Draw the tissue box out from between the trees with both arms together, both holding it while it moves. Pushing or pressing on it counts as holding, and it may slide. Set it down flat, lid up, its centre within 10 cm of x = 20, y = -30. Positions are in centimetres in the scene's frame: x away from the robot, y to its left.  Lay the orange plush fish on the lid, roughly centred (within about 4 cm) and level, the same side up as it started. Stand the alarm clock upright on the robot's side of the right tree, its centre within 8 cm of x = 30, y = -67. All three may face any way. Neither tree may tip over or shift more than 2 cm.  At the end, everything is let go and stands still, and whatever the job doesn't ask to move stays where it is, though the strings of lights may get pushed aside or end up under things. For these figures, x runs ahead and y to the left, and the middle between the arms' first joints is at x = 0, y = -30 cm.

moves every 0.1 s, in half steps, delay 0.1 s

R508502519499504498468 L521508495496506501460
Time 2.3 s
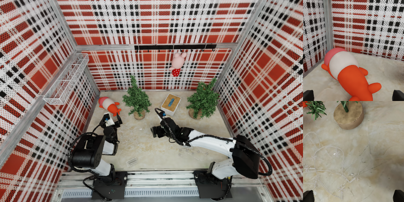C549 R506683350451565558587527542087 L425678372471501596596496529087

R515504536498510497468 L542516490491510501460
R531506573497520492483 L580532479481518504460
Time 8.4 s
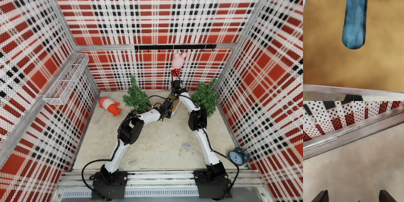C549 R556702448520570568594506466056 L530707397531575558591495459000

R496546476482494495500 L504490512505500497500
R488554462474492498500 L501488504505500497500
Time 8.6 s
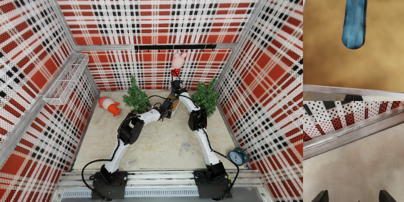C549 R556702448520570568594507466056 L530707397531575558591495458000

R481560448467490501500 L497486495505498497500
R471566430459486507500 L493484486505498497500
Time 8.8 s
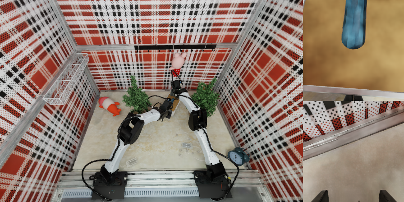C549 R556702448519570568594507466056 L530707397531575558591495458000

R464572413450484508500 L490482475
R453570397445482511500 L484478455502500499500
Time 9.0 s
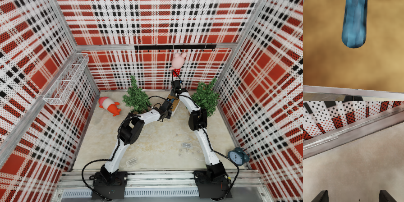C549 R555703447517573567594508468056 L530709397531575559591495458000

R445566385443482515500 L480466439500500500500
R439564377441480517500 L478458423498502501500
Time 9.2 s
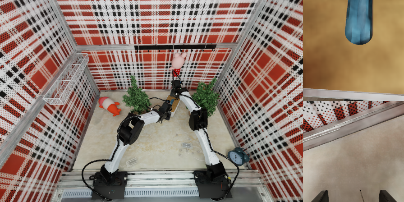C549 R553703443512577562595510469056 L527710394530576558591496458000

R433560371444480517500 L476458417497502499500
R428558365445480516500 L478468401495504503500
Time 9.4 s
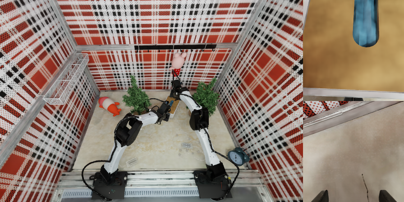C549 R550703438507582557595512472056 L525708390530576558591496458000

R427556359447480515500 L476478392493504505500
R500500500500500500500 L500500500500500500500
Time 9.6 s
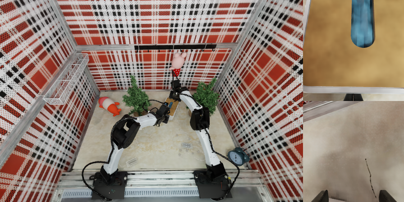C549 R549704436505584554595512472056 L523707383531577556590496457000

R500500500500500500500 L500500500500500500500
R501498526509502499500 L502502506
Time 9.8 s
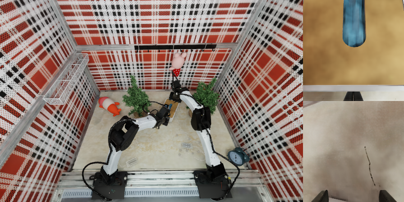C549 R548703433503586552596512473056 L525706384532576557590495456000

R498504511 L489504488
R501502512 L491502487
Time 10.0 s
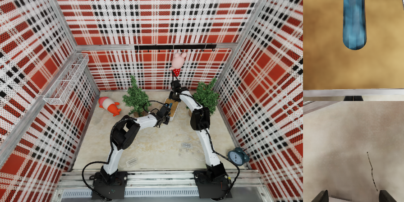C549 R548704433503585552596512473056 L525707384532576557590495456000

R502502510 L491502487
R496512498499500498500 L493498486
R488520486494498499500 L491496484
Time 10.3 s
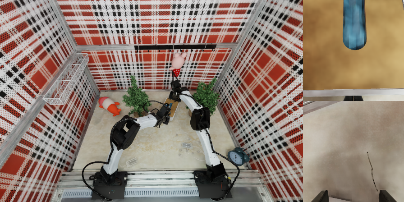C549 R548704433503585552596512473056 L525707384532576557590495456000

R484530470487496499500 L491490484497498502500
R476540455480494499500 L491486484
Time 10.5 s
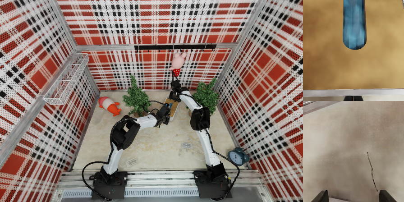C549 R548704434504585553595512473056 L525707384532576557590495456000

R468540440475490503500 L488486469
R461542422469488504500 L484484455496498505500
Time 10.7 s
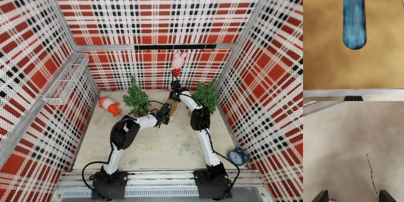C549 R548704434504585553596512473056 L525707384532576557590495456000

R449542402464486508500 L475484432495500506500
R442542392461484510500 L472482417495502506500
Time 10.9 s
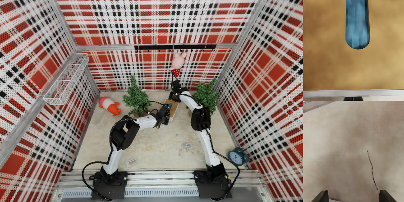C549 R547704431502586551596513474056 L523707382530577556590496457000

R435542382461484510500 L472482403492504506500
R435538377464484511500 L474482396492506506500
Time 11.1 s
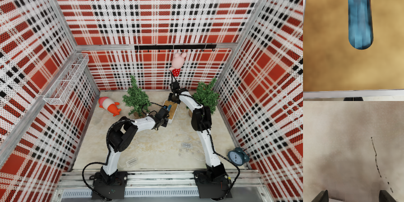C549 R544705426499589546596514476055 L521707376530578555590497456000

R436532372467484508500 L473484395495506506500
R435528370470484509500 L469486395495506506500
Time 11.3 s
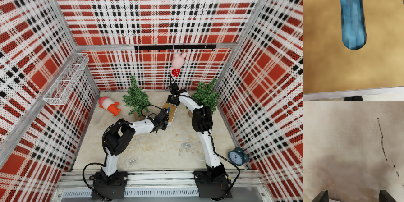C549 R541706419496591542596515477055 L519706368530580552588497453000

R434524373473484507500 L468486398495506506500
R436518376476486507500 L469484402496506505500
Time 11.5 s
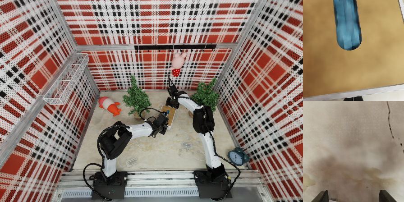C549 R538707412494592539597515479055 L517707360531581550587497451000

R439514377480486506500 L468482405499506506500
R442512377482488505500 L468484405501506504500
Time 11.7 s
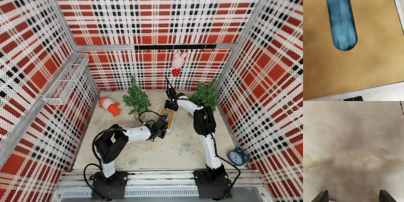C549 R534708405492593537597515481055 L515706352531582548585498448000

R454510405483490504500 L474486435
R456510409486490505500 L474488438502504503500
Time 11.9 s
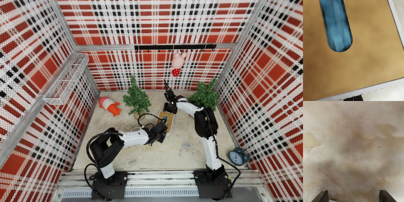C549 R531708398491593535597515483055 L514706345532583546583498445000

R458506405488492504500 L472488432502504503500
R458504386488492504500 L466488416502508503500
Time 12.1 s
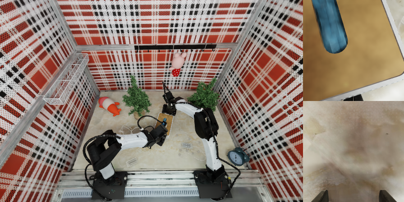C549 R530708395490593535597516484055 L513706341533583545583498444000

R452504378488490504500 L465488407503510505500
R452502382490490502500 L463490409503510505500
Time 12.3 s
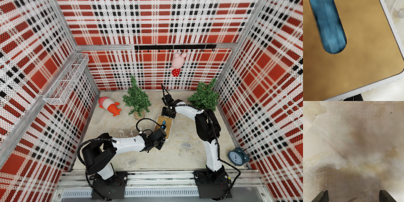C549 R527708388490594534598516486055 L512705333535583543579498439000

R457502389491494504500 L464492416505508507500
R469500417491496504500 L467494445505502507500
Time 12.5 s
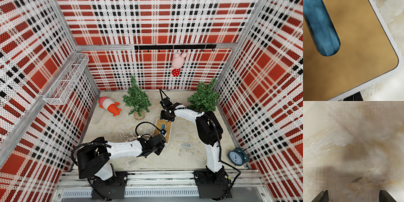C549 R524709380489594533598515489055 L511705325537583542576499435000

R475498425493500505500 L465496453505500507500
R479496434493500505500 L464498462505498507500
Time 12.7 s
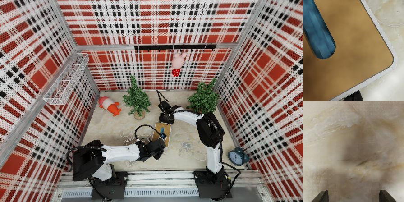C549 R522709377489594533598515489055 L510705322538583541575499433000

R478498430495500503500 L462500456505500507500
R477498435494498502500 L465500461505500507500
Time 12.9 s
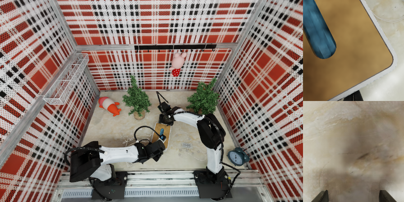C549 R521708373489594533598516489055 L509704318539583540573499432000

R480498443495500503500 L464504469506500508500
R485496450495500503500 L466504475504498509500
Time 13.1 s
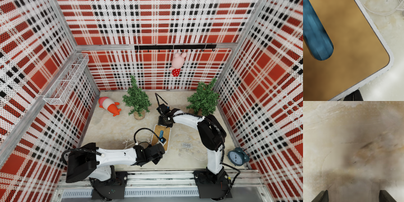C549 R520709371489594533598515490055 L509704315540583540572499430000

R488494455495500503500 L465504478504498509500
R486494456495500503500 L465504481504498509500
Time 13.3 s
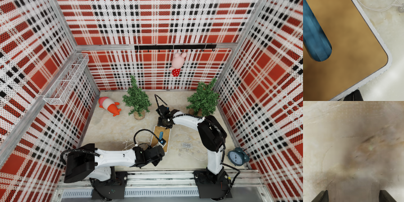C549 R520709369489593534598515490055 L509704313540583539571499430000

R486494456495500503500 L464506483506498508500
R486494456495498503500 L465506481504498509500
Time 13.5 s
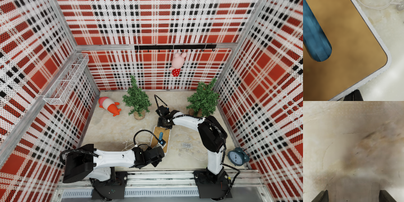C549 R519709368489593534598515490055 L508704312541582540571499429000

R488496457495498503500 L466508482504498509500
R489496464493498505500 L468506488504496509500
